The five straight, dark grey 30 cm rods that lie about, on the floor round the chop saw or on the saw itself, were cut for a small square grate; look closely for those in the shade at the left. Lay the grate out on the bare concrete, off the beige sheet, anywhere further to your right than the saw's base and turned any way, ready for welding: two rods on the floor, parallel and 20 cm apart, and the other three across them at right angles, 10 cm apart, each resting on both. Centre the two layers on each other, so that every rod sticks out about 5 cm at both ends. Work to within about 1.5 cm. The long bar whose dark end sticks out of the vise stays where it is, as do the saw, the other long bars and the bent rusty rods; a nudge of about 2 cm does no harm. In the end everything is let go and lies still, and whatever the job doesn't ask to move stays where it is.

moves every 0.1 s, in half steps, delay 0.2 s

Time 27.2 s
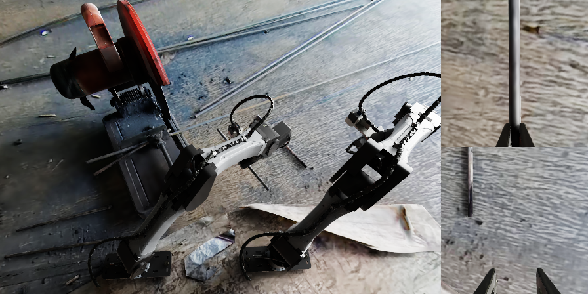C559 R607682358475591534583502556038 L516703360475591534581501558010

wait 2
L500518498
L500534498500502498491
L500544498
L502538500
L508528505504502494491
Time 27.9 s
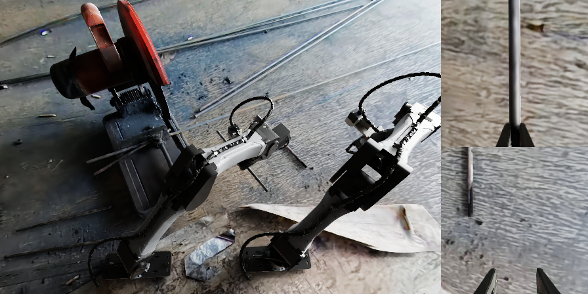C559 R607682358475591534583502556038 L515706359473591533581503558010

L510524505504502494491
L508524503504502496491
L506522504
L506522502
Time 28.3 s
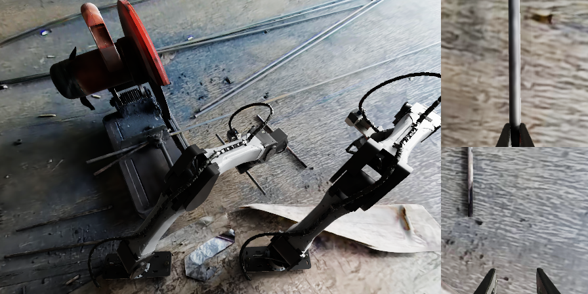C559 R607682358475591534583502556038 L515710359474591533582502558010

L504524500
L504522500
L506518500
L506512502
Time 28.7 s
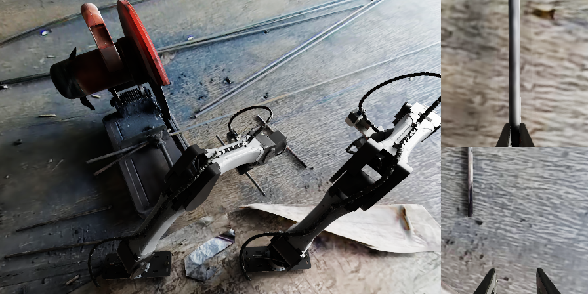C559 R607682358475591534583502556038 L515713359474591534582502558010

L506510502
L504510500
L504510500
L504510500
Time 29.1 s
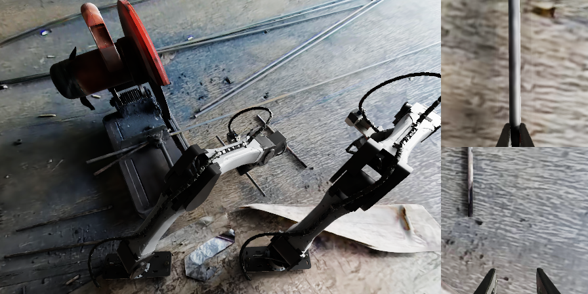C559 R607682358475591534583502556038 L515713359475591534582501558010

L504508500
L502508498
L500508498
L498506498
